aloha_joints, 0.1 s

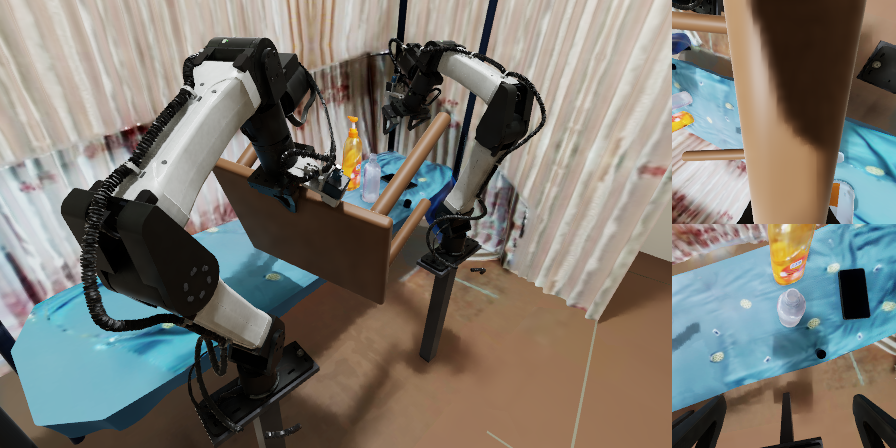R joints -10 73 92 -79 0 0, 272 -361 752, 49 -9 -87, -19 -98 0, 93. L joints -62 61 91 -97 2 99, 74 158 755, 15 -36 -92, -29 88 -39, 25. Camera -357 444 1017, 64 -57 -52, -66 -75 0
[-1.081, 1.068, 1.583, -1.693, 0.034, 1.724, 0.27, -0.178, 1.267, 1.598, -1.373, -0.001, 0.004, 0.99]

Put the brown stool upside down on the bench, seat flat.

[-0.985, 1.202, 1.837, -1.546, -0.032, 1.547, 0.00, -0.178, 1.267, 1.598, -1.373, -0.001, 0.004, 1.00]
